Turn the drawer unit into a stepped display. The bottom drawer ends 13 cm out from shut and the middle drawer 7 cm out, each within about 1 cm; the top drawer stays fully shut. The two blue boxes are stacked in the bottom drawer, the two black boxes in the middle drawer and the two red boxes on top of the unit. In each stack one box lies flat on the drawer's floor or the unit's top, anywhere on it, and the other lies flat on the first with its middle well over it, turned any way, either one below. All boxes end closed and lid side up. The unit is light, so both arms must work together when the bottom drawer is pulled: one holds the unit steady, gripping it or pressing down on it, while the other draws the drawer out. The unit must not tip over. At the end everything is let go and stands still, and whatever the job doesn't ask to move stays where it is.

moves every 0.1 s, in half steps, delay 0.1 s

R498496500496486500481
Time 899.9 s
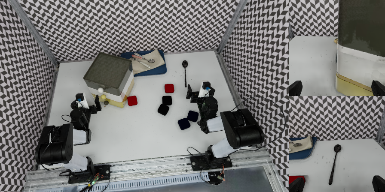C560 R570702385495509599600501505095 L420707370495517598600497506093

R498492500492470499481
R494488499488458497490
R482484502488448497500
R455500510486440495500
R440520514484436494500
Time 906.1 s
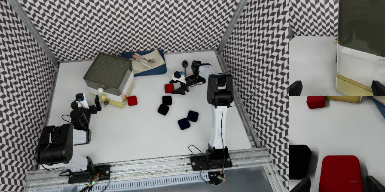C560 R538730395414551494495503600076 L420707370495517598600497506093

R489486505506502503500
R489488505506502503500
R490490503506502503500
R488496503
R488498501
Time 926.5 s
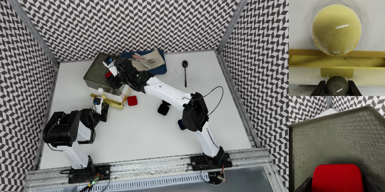C560 R454682385435555553562499578068 L439727365530540587595498468029

R507554495489498487500 L477500427479504508500
R507554495489498487500 L477500427479504510500
R507554495489500487500 L477500427479504510500
R507554495491500485500 L479500432481504508500
R509554495491500485500 L482500440483506508500
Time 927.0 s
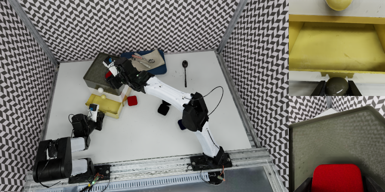C560 R454682385435555552562499578068 L435727352528553580595498469029

R507554495489500485500 L487500450487506507500
R507554495489500487500 L493500467491506505500
R507554495489500487500 L495500473493506505500
R507554495489500487500 L494498475495506506500
R507554495489500487500 L494498475493506505500
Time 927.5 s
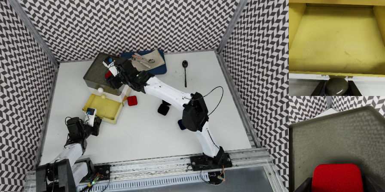C560 R454682385435555552562499578068 L432728344526560576595498469029

R507554495489500487500 L496498476493506505500
R507552495489498487500 L496498480496506504500
R507552495489500487500 L496498480496506504500
R507552495491500487500 L496498480494506503500
R509552495491500485500 L498498484496506504500
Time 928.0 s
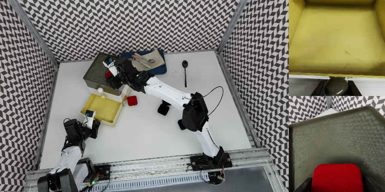C560 R454682385435555552562499578068 L431728340526563574595498469029

R507552495491500487500 L501498488498506504500
R507552495489500487500 L501498494498506502500
R507552495489500487500 L502498496500506502500
R507552495489498487500 L502498496500506502500
R507552495489500487500 L502498496500506502500
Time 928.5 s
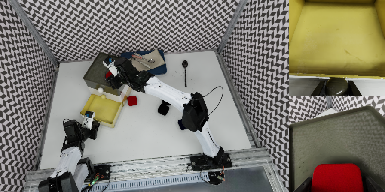C560 R454682385435555552562499578068 L430728339525564573595498469029

R507552495491500487500 L502498496500506502500
R509552495491500487500 L502498496500506502500
R507552495491500487500 L502498496500506502500
R507552495489500487500 L502498496500506502500
R507552495489500487500 L502498496500506502500
R507552495489498487500 L502498496
R507552495489500487500 L504498498
R507552495491500487500 L504498498
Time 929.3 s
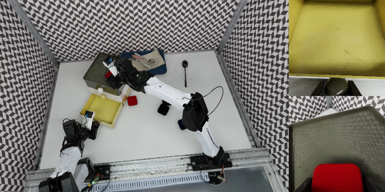C560 R454682385435555552562499578068 L430728339526565572595498468029

R509552495491500487500 L504498500
R507552495491500487500 L504498500
R507552495489500487500 L504498500
R507552495489500487500 L504498500
R507552495489500487500 L504498500
R507552495491500487500 L504498500
R507552495491500487500 L504498500
R507552495489500487500 L504498500
R507552495489500487500 L504498500
R507552495489500487500 L504498500
R507552495489500487500 L504498500
R507552495489500487500 L504498500
R507552495489500487500 L504498504
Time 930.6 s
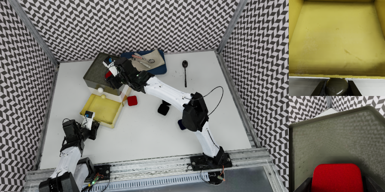C560 R454682385435555552562499578068 L430728339526565572595498468029

R507552495489500487500 L505498509
R507552495491500487500 L503498508
R507552495491500487500 L503496508
R507552495489500487500 L503494508
R507552495489500487500 L503494508
R507552495489500487500 L503496508
R507552495489500487500 L503496508
R507552495491500487500 L503494508
R507552495491500487500 L503494508
R507552495489500487500 L503496506
R507552495489500487500 L503496506
R507552495489500487500 L503496506
R507552495489500487500 L503496506
R507552495491500487500 L503496506
R507552495491500487500 L503498506
R507552495489500487500 L503498506
R507552495489500487500 L503496506
R507552495489500487500 L503496506
R507552495489500487500 L503496506
R507552495489500487500 L503498506
R507552495491500487500 L503498506
R507552495491500487500 L503496506
R507552495489500487500 L503496506
R507552495489500487500 L503496506
R507552495489500487500 L503498506
R507552495489500487500 L503496506
R507552495489500487508 L503496506502500500515
R507552495491500487508 L503496506502500500515
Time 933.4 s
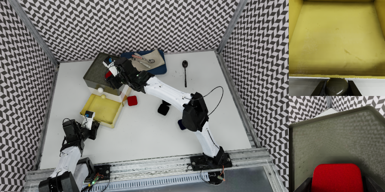C560 R454682385435555552562499578069 L430728339526565572594499467030

R507552495491500487505 L501498506502498498511
R507552495491500487500 L495498508500492496500
R507552495491498487500 L493498507499490494500
R507552495491498487500 L493498507499488494500
R507532495493498491500 L490482501501488494500
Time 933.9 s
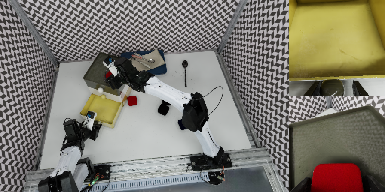C560 R454682385435555552562499578075 L432728339528565571593501462042

R507512495496500496500 L488468497501488494500
R519488486 L485452488501488494500
R530466479498500496500 L486444483497488492500
R552454463 L484448474493488491500
R569440453497498494500 L489456469487490489500
